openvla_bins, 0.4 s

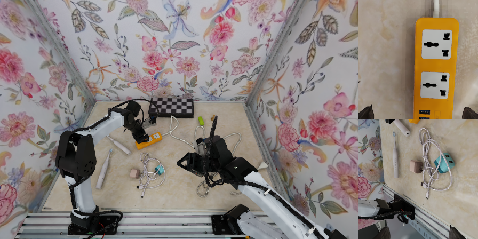R 17 193 625, -77 22 59, 61 50 61, 55. L -204 89 866, 25 46 85, 49 70 -52, 84. Camera 796, 1 -63 -77

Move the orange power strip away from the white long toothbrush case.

128 128 128 128 128 128 156 128 128 128 127 128 128 239
